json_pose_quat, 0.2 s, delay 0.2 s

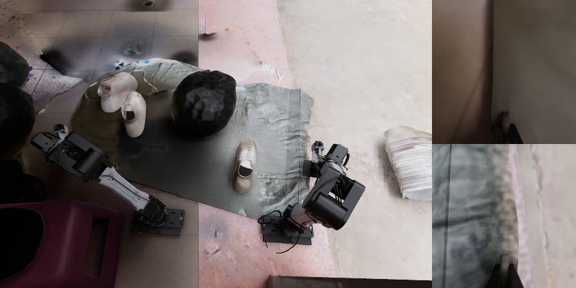R 249 -368 55, 42 -3 -90, -8 -100 -1, 9. L 272 673 53, 56 27 -78, 45 -89 2, 9. Camera -180 33 978, 49 1 -87, 7 -100 2
{"right": {"position": [0.249, -0.368, 0.055], "rotation": [0.004, 0.975, -0.042, 0.218], "gripper": 0.009}, "left": {"position": [0.272, 0.673, 0.053], "rotation": [0.069, -0.917, -0.222, -0.323], "gripper": 0.009}}

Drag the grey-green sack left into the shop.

{"right": {"position": [0.366, -0.336, 0.077], "rotation": [0.005, 0.961, 0.003, 0.276], "gripper": 0.000}, "left": {"position": [0.285, 0.747, 0.085], "rotation": [0.143, -0.886, -0.263, -0.354], "gripper": 0.000}}
